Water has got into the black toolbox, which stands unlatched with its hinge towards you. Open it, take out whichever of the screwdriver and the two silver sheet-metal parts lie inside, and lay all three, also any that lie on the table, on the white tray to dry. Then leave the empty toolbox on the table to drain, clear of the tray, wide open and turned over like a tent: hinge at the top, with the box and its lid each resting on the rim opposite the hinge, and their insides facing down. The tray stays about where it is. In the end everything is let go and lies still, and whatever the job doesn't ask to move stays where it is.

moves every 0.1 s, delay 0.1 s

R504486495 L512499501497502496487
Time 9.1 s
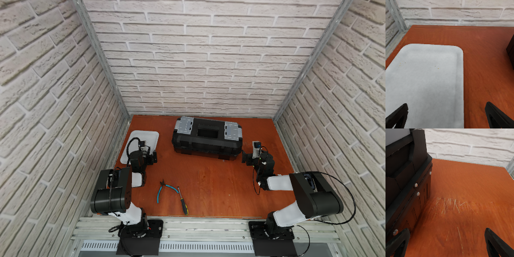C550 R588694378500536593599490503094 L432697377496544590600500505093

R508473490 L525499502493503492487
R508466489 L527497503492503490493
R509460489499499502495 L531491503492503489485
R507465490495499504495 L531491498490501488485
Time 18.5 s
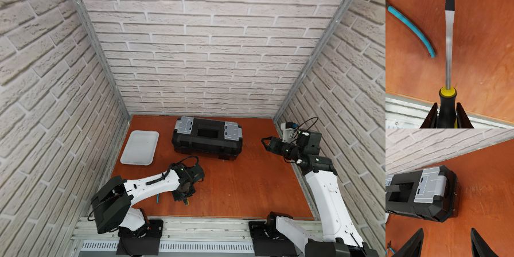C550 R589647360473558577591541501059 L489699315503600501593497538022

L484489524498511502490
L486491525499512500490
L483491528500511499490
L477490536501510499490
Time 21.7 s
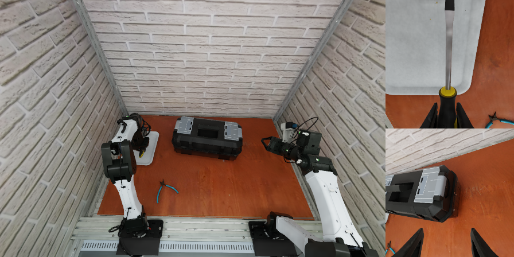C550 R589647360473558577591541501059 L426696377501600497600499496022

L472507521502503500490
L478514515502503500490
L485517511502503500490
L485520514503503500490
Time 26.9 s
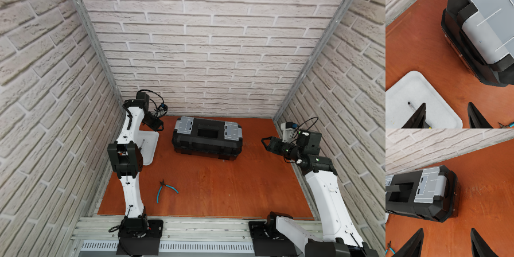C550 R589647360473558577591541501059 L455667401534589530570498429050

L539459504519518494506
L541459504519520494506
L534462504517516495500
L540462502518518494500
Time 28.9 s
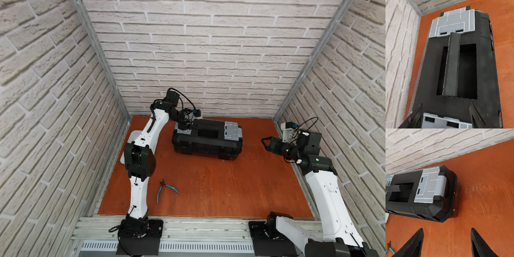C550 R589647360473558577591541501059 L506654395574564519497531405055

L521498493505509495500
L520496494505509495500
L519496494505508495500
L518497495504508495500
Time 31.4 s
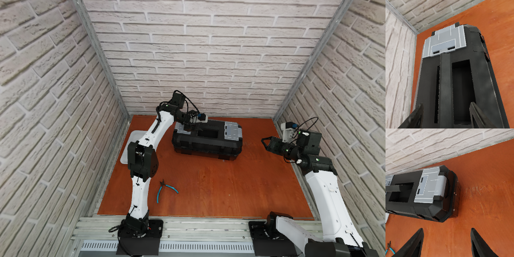C550 R589647360473558577591541501059 L515654392581557512486539409055

L521518510
L522524511
L517525512
L512521513
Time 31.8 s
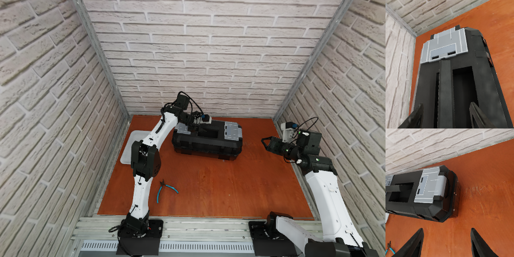C550 R589647360473558577591541501059 L521656392582556511485539409055

L508515511502499502500
L507514510502499502500
L507515509501499502500
L508514509501499502500
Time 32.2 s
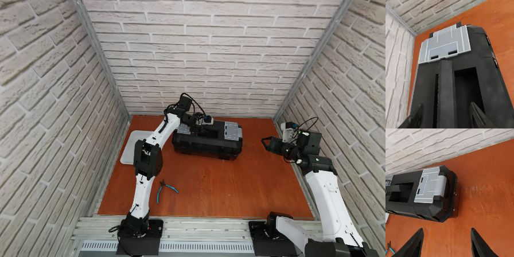C550 R589647360473558577591541501059 L524660394582556510485538409055

L508514509501498502500
L508514509502498502500
L506511508502498502500
L504511507502499502500
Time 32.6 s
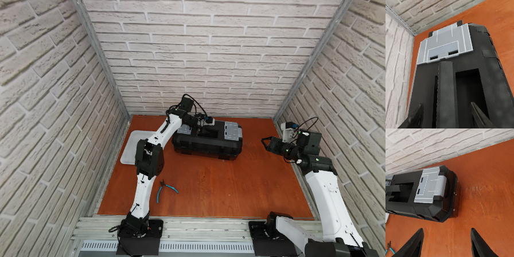C550 R589647360473558577591541501059 L526662395582556511485539409055

L502512506
L501513506500499503500
L501513506500499503500
L501512505500499503500
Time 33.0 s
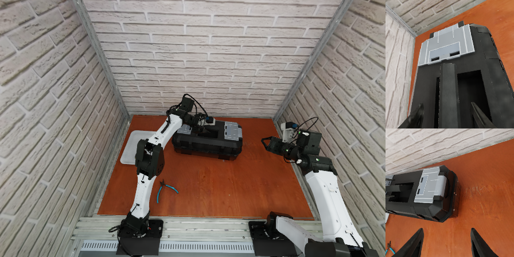C550 R589647360473558577591541501059 L526662395582556511485539409055

L501508504501499502493
L501501503502499501493
L500497502502500500495
L500497501
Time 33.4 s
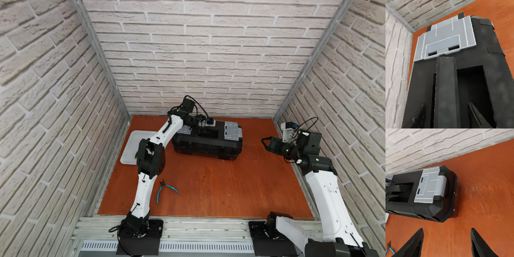C550 R589647360473558577591541501059 L527666396581558511485538409049

L500497501
L500497501
L500497501501500500492
L500498500500500500492
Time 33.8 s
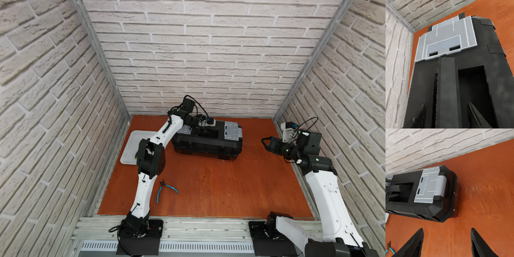C550 R589647360473558577591541501059 L527665396581558512485539409047

hold
hold
hold
L499502499
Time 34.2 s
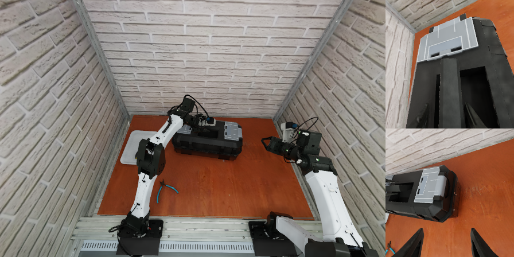C550 R589647360473558577591541501059 L527665397581558512486540409041

L499501499499500500460
L499501499500500500460
L500502500500500500479
L501502499500500500479
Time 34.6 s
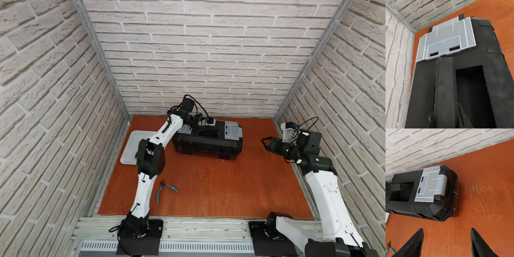C550 R589647360473558577591541501059 L526664397581558512486539409022

L501502499500500500479
L501502499
L501502499
L501502499
L501502499
L500502499
L500502499
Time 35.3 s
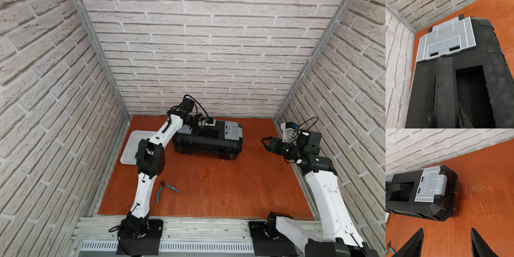C550 R589647360473558577591541501059 L526664397581558513486540409022

L501502499
L500502500
L500502500
L500502500
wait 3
L503487498503495497490
L506472497506489494490
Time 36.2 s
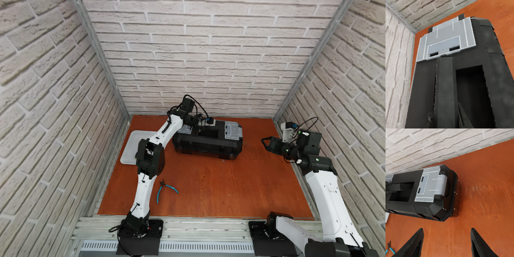C550 R589647360473558577591541501059 L526664397581557513486540410022

L507467495507483493490
L508461493505477492490
L507460494505474491490
L506459497505472491490
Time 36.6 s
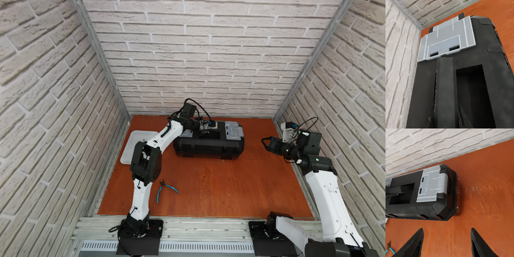C550 R589647360473558577591541501059 L528665392579557525497543410022

L503458500505470490490
L500457503506469490490
L496456505506467489490
L493456507506466489490
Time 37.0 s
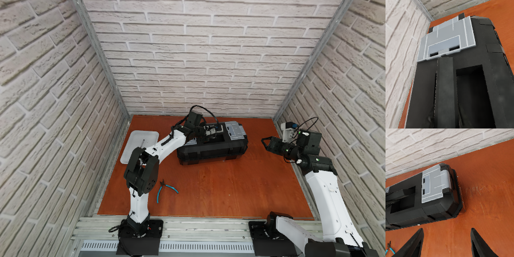C550 R589647360473558577591541501059 L532665386572557540515543411022

L490455509506465488490
L488455510507464488490
L485456511507462488490
L482456512507462488490
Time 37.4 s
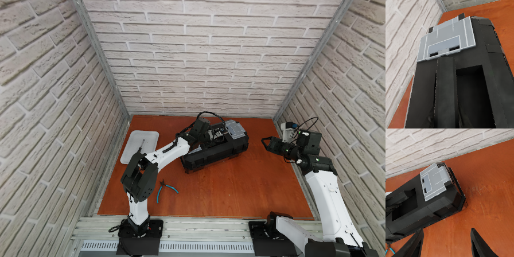C550 R589647360473558577591541501059 L534664382562557554535542416022

L479457513507461488490
L477458513507461488490
L475459512507460488490
L473460512506460488490
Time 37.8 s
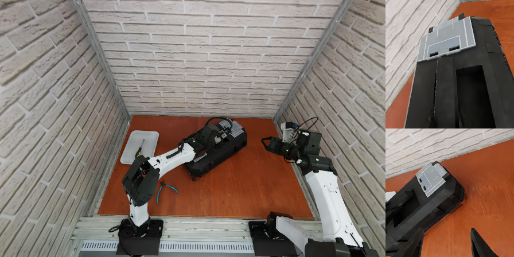C550 R589647360473558577591541501059 L535664380549557566552542425022

L472461512506460488490
L473463512506460489490
L473464513507460490490
L473466515508460491490
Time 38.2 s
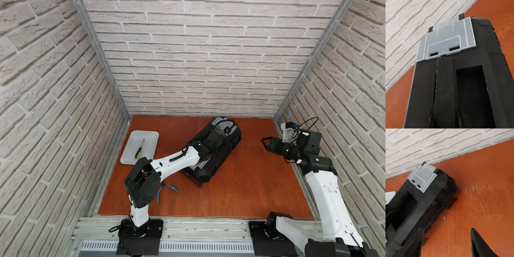C550 R589647360473558577591541501059 L532664378528558577572540444022

L472467514509460492490
L471468513509460493490
L469469512509460494490
L466471511509460496490
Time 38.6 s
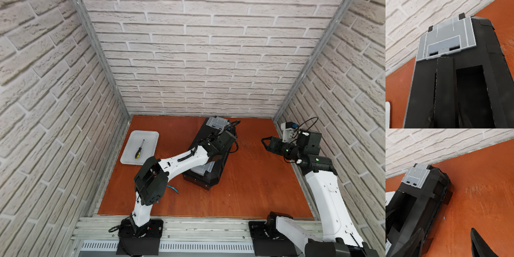C550 R589647360473558577591541501059 L531664377511558581583539461022

L464472509510461497490
L462473507510461499490
L465476505509470500490
L469478504508479501490
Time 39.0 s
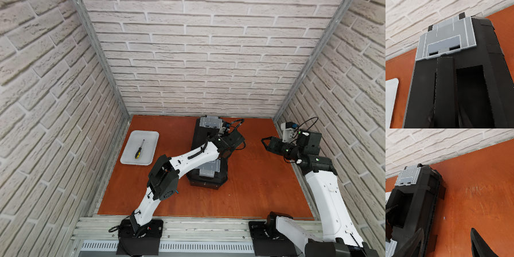C550 R589647360473558577591541501059 L529664378486559579592538488022

L472483502507486502490
L478486503506490502490
L481488503504492503490
L483488504505493502490
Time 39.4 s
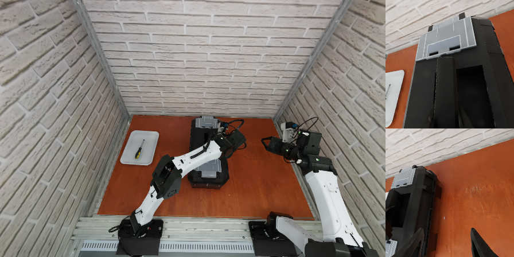C550 R589647360473558577591541501059 L526664378479559578592538496022

L484491504504493503490
L485494503503494503490
L485496502502494503490
L485498502501495504490
L485498502501495504490
L485498502501494504490
L485498502501494504490
L485498502501495504490
L485498502501495504490
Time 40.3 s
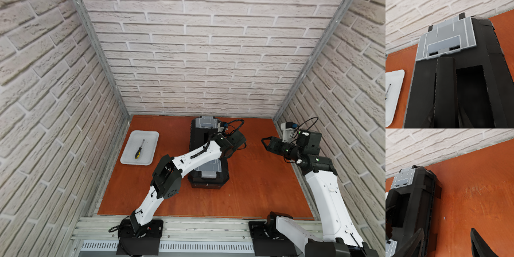C550 R589647360473558577591541501059 L526664378479559578592538496022

L485498502501495503490
L485498502501495503490
L487498502501495503490
L488498502501496503490
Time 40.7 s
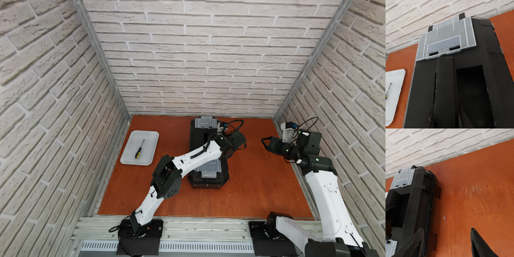C550 R589647360473558577591541501059 L525664377478559578592538497022

L489498503501497503490
L492498503501498503490
L493498503500499503490
L494498503
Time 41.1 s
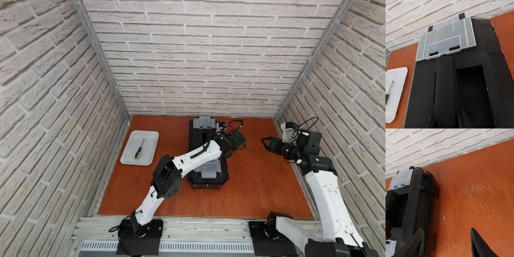C550 R589647360473558577591541501059 L524664377476558577592539500022

L496498503
L497498503
L498498503
L499498502
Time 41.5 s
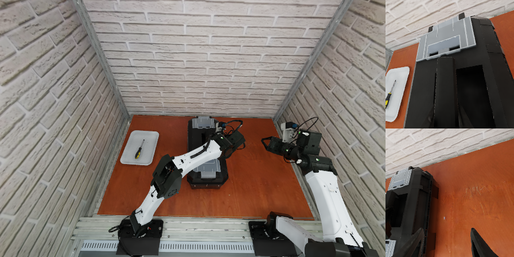C550 R589647360473558577591541501059 L523664377474558577592540501022

L499498502
L500498502
L501498501
L502498501
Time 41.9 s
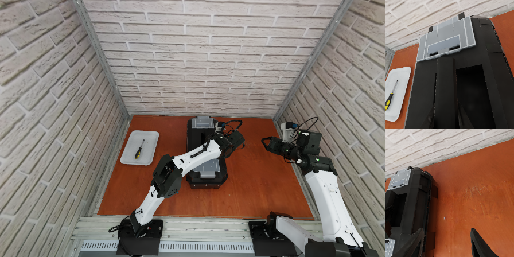C550 R589647360473558577591541501059 L522665378473558577591542501022

L503498500
L503497500
L503498499
L503498499501501498530
L503498500501501498530
L503498499501500498525
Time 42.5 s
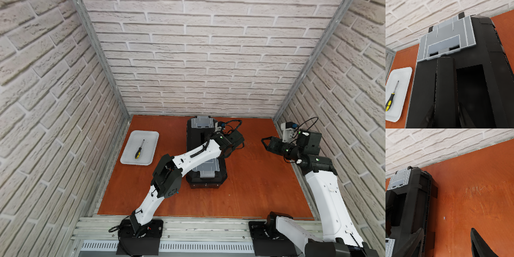C550 R589647360473558577591541501059 L522665378472557577591543501025

L506498497501501497500
L508498496501501497500
L507498496501501497500
L506499497501500497500
R488503508498500500500 L508490486501500496506
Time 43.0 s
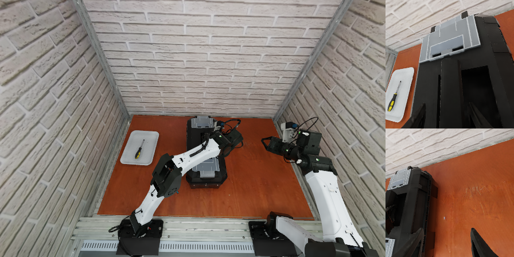C550 R589647360473558577591541501059 L520664379471557577590544501050

R476506516497500500500 L509482474502500496506
R472506519497500499500 L509477470502500497500
R472503522 L504469468502499496507
R472498522501504498500 L498462469503498496507
